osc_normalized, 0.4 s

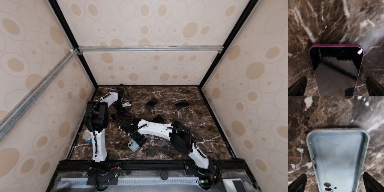R 173 107 24, 0 1 -100, -66 -75 0, 95. L 403 257 25, 0 0 -100, -82 -57 0, 95. Camera -60 61 798, 64 -1 -77, -1 -100 1

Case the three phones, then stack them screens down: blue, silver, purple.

[0.004, 0.000, 0.002, 0.000, 0.000, 0.000, -1.00, 0.000, 0.000, 0.000, 0.000, 0.000, 0.000, -1.00]
